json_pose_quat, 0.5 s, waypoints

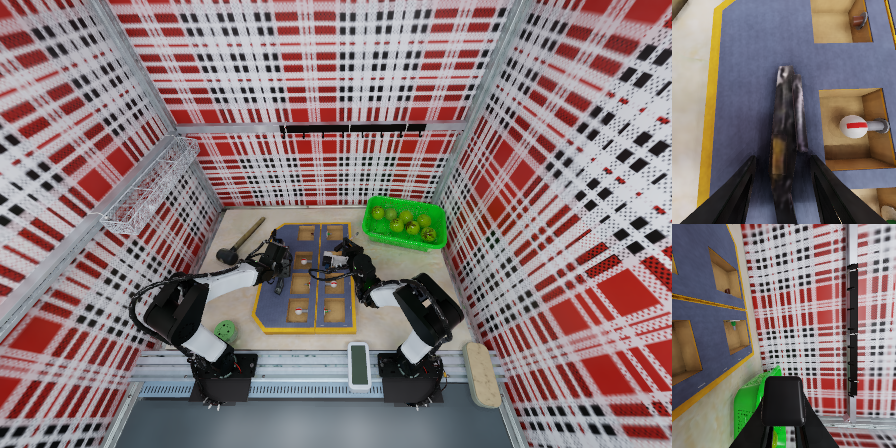R 389 -101 176, 95 31 -9, 13 -11 99, 16. L 353 165 56, 57 -3 -82, -5 -100 0, 56. Camera -123 -76 892, 65 1 -76, 0 -100 -1
{"right": {"position": [0.389, -0.101, 0.176], "rotation": [0.355, 0.475, 0.564, 0.574], "gripper": 0.016}, "left": {"position": [0.353, 0.165, 0.056], "rotation": [0.007, 0.954, -0.022, 0.300], "gripper": 0.056}}

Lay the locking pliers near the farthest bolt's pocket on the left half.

{"right": {"gripper": 0.000}, "left": {"rotation": [0.006, 0.954, -0.023, 0.300], "gripper": 0.016}}
